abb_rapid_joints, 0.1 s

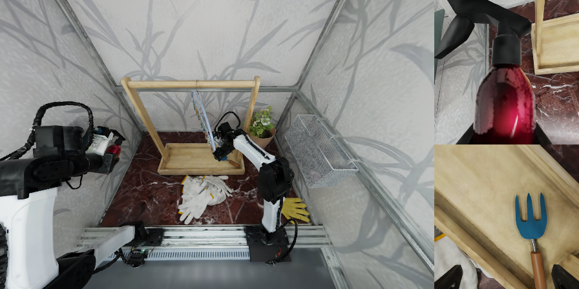R joints 26 113 99 -57 -7 -17, 407 -91 152, 25 25 -94, 69 -72 -1, 88. L joints 6 65 101 -87 -8 16, 222 349 383, 62 20 -76, -3 -96 -28, 42. Camera -48 -58 798, 63 -1 -77, -1 -100 0
T_ROB_R: MoveAbsJ [25.8,113.0,99.3,-56.8,-6.6,-16.8], vmax, fine, tool0;
T_ROB_R: g_MoveTo 87.5;
T_ROB_L: MoveAbsJ [5.5,64.6,101.0,-86.5,-8.4,15.6], vmax, fine, tool0;
T_ROB_L: g_MoveTo 42.3;

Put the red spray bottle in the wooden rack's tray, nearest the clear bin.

T_ROB_R: g_MoveTo 88.2;
T_ROB_L: MoveAbsJ [-10.3,64.9,98.1,-89.7,-20.0,-6.1], vmax, fine, tool0;
T_ROB_L: g_MoveTo 0.0;
